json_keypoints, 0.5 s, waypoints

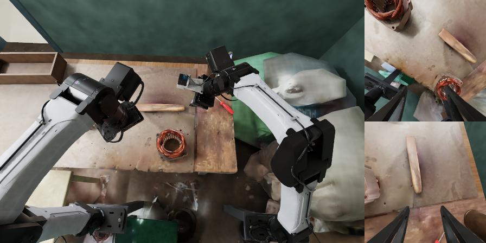R 440 -12 89, 13 53 -84, 99 -15 6, 60. L 284 203 173, 12 9 -99, 61 -79 0, 73. Camera 105 15 702, 36 2 -93, 5 -100 0
{"right": {"points": [424.8, -75.8, 189.7, 400.8, -6.3, 86.7, 479.9, -18.0, 91.6]}, "left": {"points": [269.7, 192.6, 291.7, 312.5, 166.8, 173.1, 255.3, 240.2, 173.0]}}

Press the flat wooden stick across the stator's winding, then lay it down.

{"right": {"points": [439.8, -41.1, 167.4, 400.9, 24.1, 66.3, 480.5, 26.4, 68.5]}, "left": {"points": [267.2, 193.1, 289.9, 307.7, 166.9, 170.5, 249.9, 240.9, 171.5]}}
